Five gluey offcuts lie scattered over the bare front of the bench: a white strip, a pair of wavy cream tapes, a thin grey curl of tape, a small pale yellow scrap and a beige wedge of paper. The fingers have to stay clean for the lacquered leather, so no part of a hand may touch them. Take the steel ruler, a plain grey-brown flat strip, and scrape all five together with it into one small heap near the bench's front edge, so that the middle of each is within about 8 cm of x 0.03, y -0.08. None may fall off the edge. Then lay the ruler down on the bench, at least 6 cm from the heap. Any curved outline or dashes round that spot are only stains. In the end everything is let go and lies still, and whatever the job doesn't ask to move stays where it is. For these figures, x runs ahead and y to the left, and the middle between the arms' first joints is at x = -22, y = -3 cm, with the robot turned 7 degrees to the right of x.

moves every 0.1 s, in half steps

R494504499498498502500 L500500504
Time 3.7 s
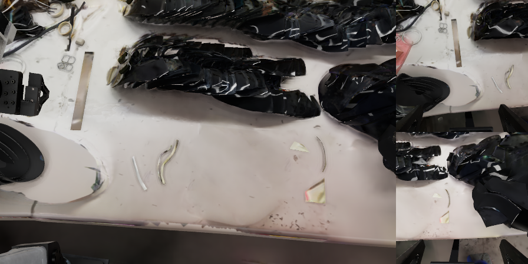C567 R597638306506588547599500488095 L425639330506589546599500486094

R488506499 L501502510496500500500
R453526496493492513460 L501516534488498501475
R419542491488488523460 L501532556480496502475
R368564485481482538469 L501572582472492504486
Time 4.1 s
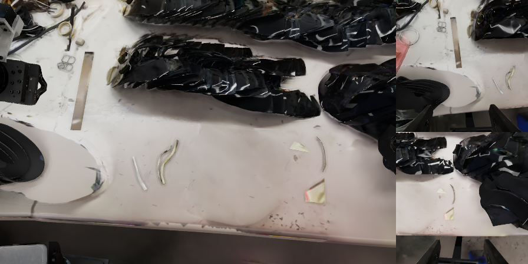C567 R590643306499591542600504493054 L426643336506592539599500485070

R336572480478480548490 L500606592466490505500
R315580477475482556495 L499636602462488505500
R310580480473486562500 L495646611466486505500
R306578484473490566500 L496650615468486505500
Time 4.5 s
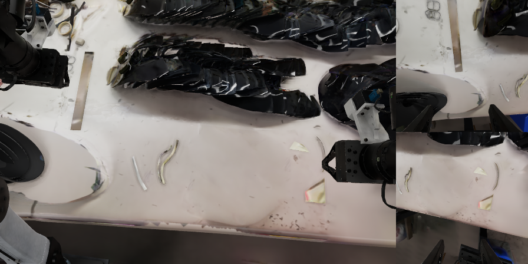C567 R562659301472593523596528504047 L426667351503599515599498489070

R302576488474494568500 L496648615470486505500
R305570494474498568500 L499646602476488504500
R305568500474500568500 L499646584478490504500
R336550508477504560500 L500624548484492503500
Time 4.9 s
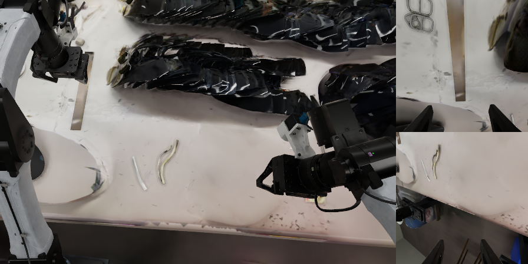C567 R534675296446584505584554502047 L426694367502600500600498494070

R360534512482504552500 L499598530492494503500
R407506518491506539500 L499556514
R439492515498504528500 L498532504
R465486511500504520500 L498520500
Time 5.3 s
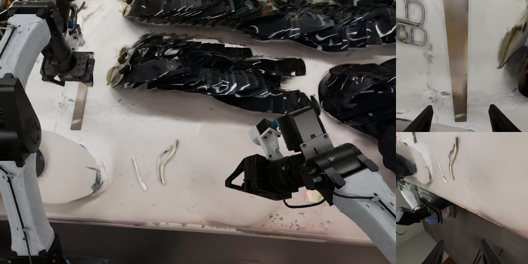C567 R522679298434575503575566496047 L426702370502600500600498495070

R476488504499502514500 L500516496
R484492499499500510500 L499514492
R486492495499498506500 L499514490494498502500
R487494493499496506500 L499514488494498502500
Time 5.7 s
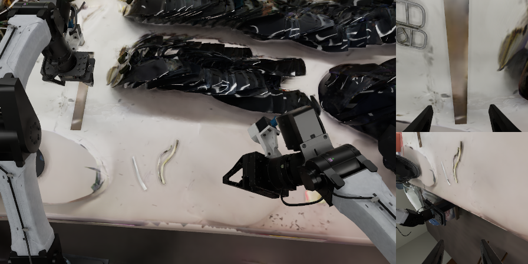C567 R521679299432573504573568495047 L426702370501600501600499495070

R489494493499496506500 L499512488492498503500
R492494495 L499510490494498501500
R494496497 L501506494
R496498498 L500506496
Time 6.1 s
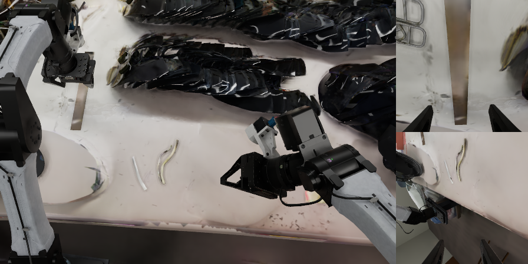C567 R519678298430572503572570496047 L426703370501600500600499496070

R500500498 L500504496
L500502496
hold
hold
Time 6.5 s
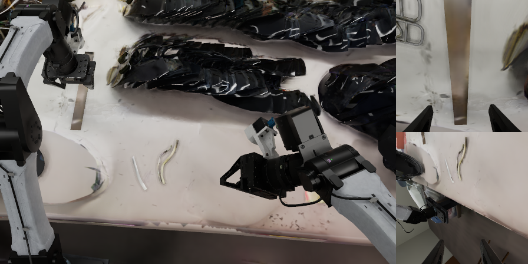C567 R519678298430571503571570496047 L426704369501600498600499496070

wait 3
L500500502
L498506502
L496514500498500500500
L496526500
L498536500
L498542502
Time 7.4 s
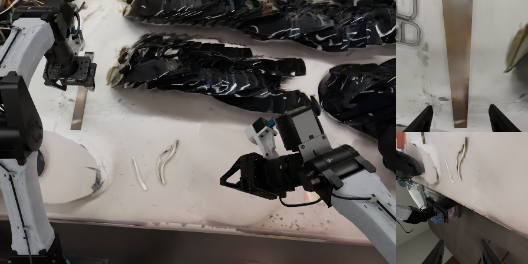C567 R519678298430571502571570496047 L426707369501600497600499496070

L498542502
L498540504
L498538504
L498536504
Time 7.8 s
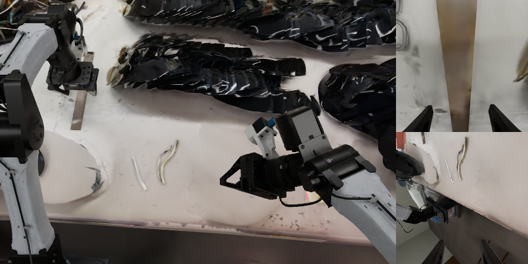C567 R519678298430571502571570496047 L426712368501600496600499496070

L498534504
L498528504
L498528500
L498532500
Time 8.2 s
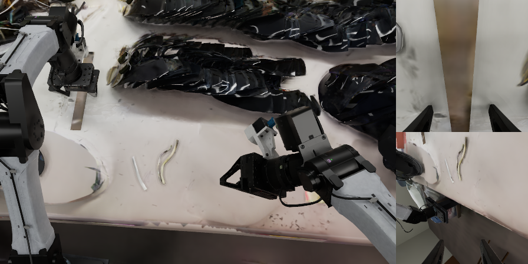C567 R519678298430571502571570496047 L426713369500600496600499496070

L498532500
L498530500
L498528500
L498526500
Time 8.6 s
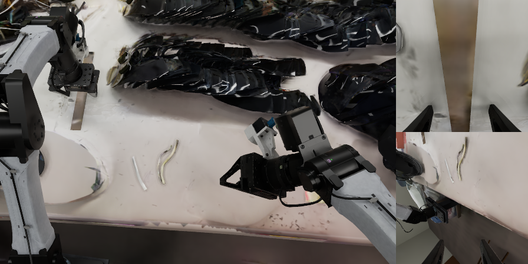C567 R519678298430571502571570496047 L426713368500600496600500496070

L498524500500498500460
L498522500500500500460
L498522498498498498467
L498522496498500498488
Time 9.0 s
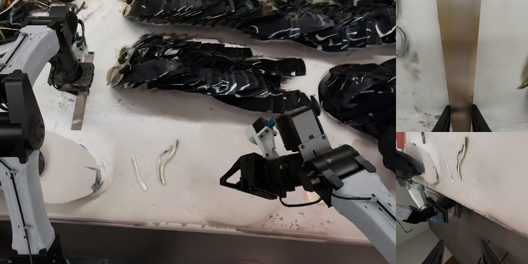C567 R519678298430571502571570496047 L426713369499600498600501496027

L499522494498500498493
L499522494496500498493
L499522494496500498493
L499522494
L499522494
L498522496
L500522496
L500500500500500500490
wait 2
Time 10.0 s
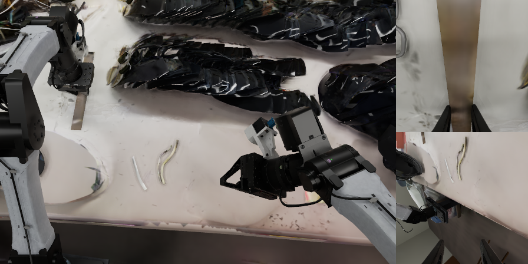C567 R519678298430571502571570496047 L426713369499600498600501496026

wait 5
L500494500
L500488500
L499466486
L499446470
L500426424
L500406384
L502406359506500499490
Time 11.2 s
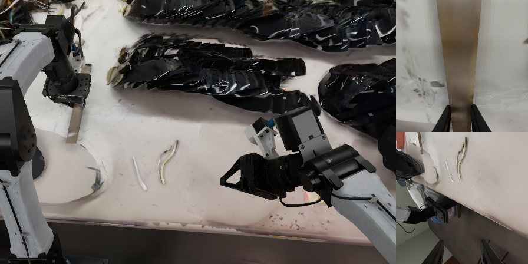C567 R519678298430571502571570496047 L426707355499600493600500496026

L506418359512500499490
L534450357511500493490
L560474356509500487490
L610484372510500471490
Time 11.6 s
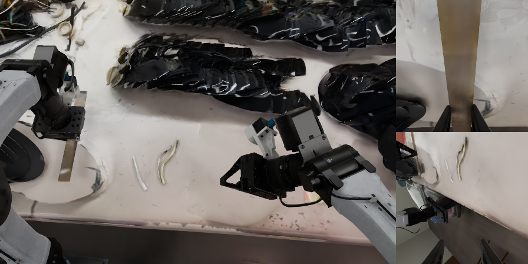C567 R519678298430571502571570496047 L430700329501600493600498495026

L649486385510498455490
L677484427509494441490
L689484460506490431490
R500502498 L696484492504488425490
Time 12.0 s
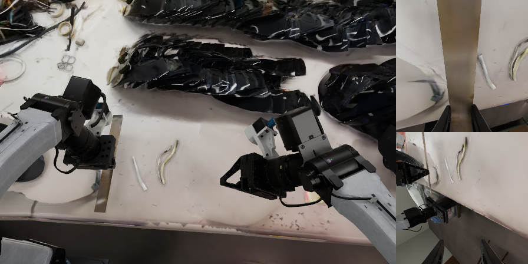C567 R519678298430572502571570496047 L455700314524597493597476493026

R500504496 L699484505503488421490
R494516495 L700480511501488422490
R487524493 L700480515500490424490
R471540494 L678478515500490434490
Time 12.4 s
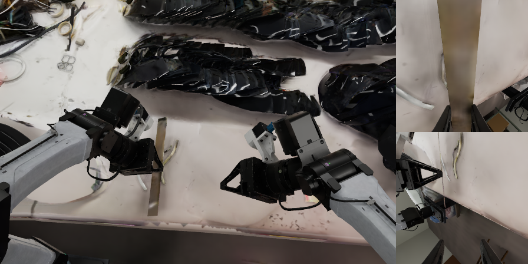C567 R519682296431572501572569495047 L483702313552585493585447497026

R457548496 L654474517501492444490
R448552500 L608468519504492457490
R445556509 L574468520505494469490
R443556515502506502500 L542470517504496480490
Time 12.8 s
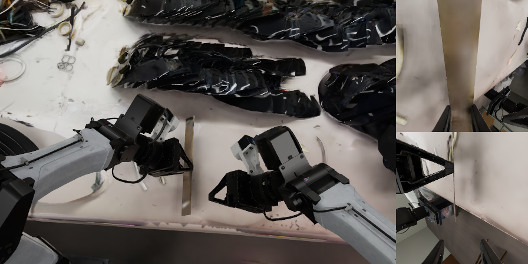C567 R513691293431573500573569496047 L498701314565576494576435500026

R443552519502506502500 L527476512505498484490
R450538522504506504500 L519480508505500486490
R458530522504506504500 L519478506505502488490
R463522519504506504500 L516480505505504488490
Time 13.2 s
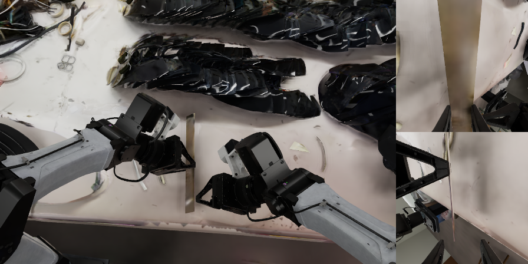C567 R507697294431573501573568496047 L499701315566575496575434502026

R465520515502504504500 L514482503505504490490
R467518511 L512484503505504490490
R469516509 L508486501503504494490
R475510508 L506490499
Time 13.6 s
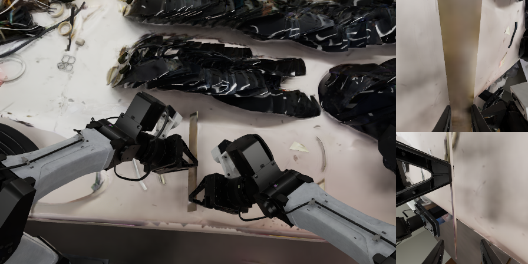C567 R503699294431572501572569496047 L500699315569572496573431500026

R479504510 L502494500
R485502511 L500494500
R485502509 L500494502
R485502509 L500494502
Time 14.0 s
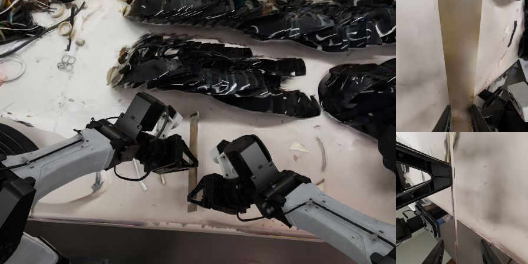C567 R503699295431572502572569496047 L500699315569572495572431500026

R487502509 L500496502
R489500509 L500496502
R491494509 L500496502
R493490509 L500496502
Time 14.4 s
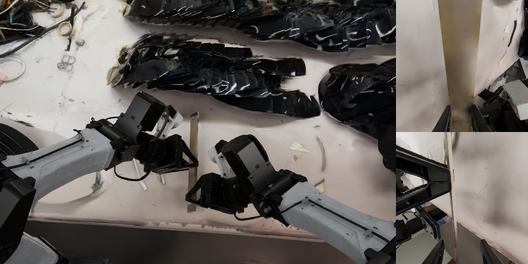C567 R502700295431572502572569495047 L500699315569572495572431499026

R494494504 L500496502
L500496502
L500496502
hold
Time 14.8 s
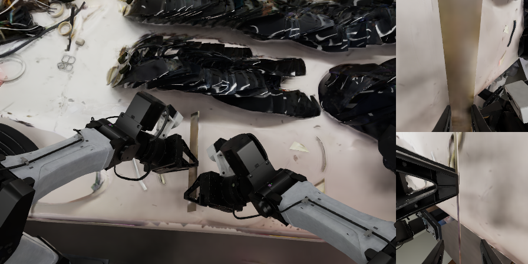C567 R501699296430572503572570496047 L500699315569572495572431499026

hold
hold
hold
R502502498500500498460
R502502498500500500460
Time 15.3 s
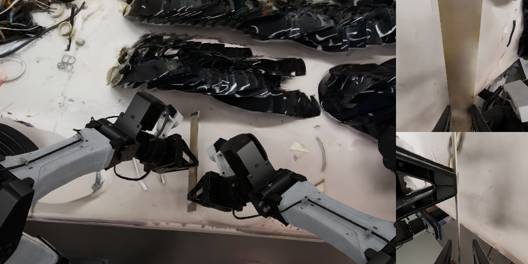C567 R501699296430572503571570496016 L501699315569572495572431499026

R502500498500500500473
R504502498
R506504498
R506504498
R506504498
R506504498
R506504498
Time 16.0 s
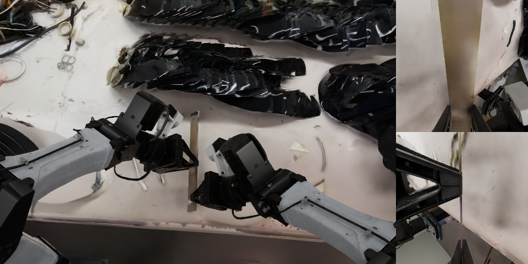C567 R500699296430571503571570497002 L501699315569572495572431499026

R506504498 L500500500500498500520
R504504498 L500500500500498500520
R504502498 L500502500500498500515
hold
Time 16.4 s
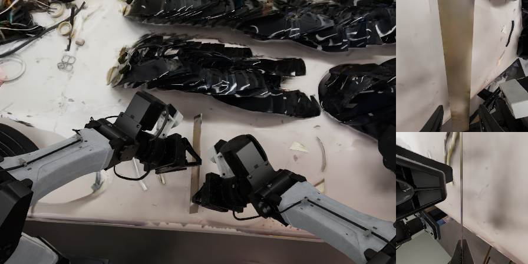C567 R501700295431573502573569495002 L501698315569572496572430498045

R496496502 L498506500
R494494502 L498506500
R494494502 L490496499
R494494504 L480488500
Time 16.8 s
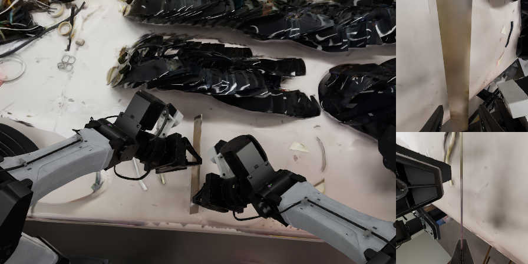C567 R502700295432573502573568495002 L501698315570572496572430499045

R494494504 L454464500500500504500
R496494502 L428440502501502506500
R494494501 L388406507509504517500
R494492501500498500498 L362384508516508527500
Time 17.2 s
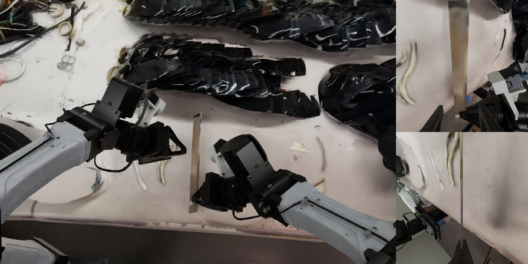C567 R501700295431572503572569495002 L490686320568573503573432497045

R461490495501494484498 L338382504522510544500
R429486490501492468498 L321394497525512560500
R382488486504486448498 L314410489524510570500
R368498481504488431498 L310418488524506574500
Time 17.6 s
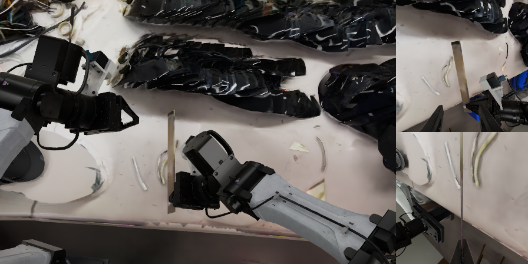C567 R485695294440580499580560504002 L465662327551584521586451486045

R376526480505492417498 L310416490524502574500
R396548477506496407498 L311410496526498572500
R448566480505500417498 L327416498524496566500
R493574483504504427498 L343424499521496558500
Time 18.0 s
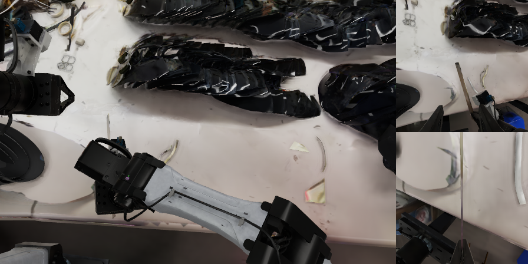C567 R457699291465594500593535515002 L438644330522588542597482486045

R543566486501506444498 L389454493512500545500
R552550500501508460498 L423474492505502534500
R546530502502508474498 L461496491498504520500
R532516503502506482498 L477502494495504512500
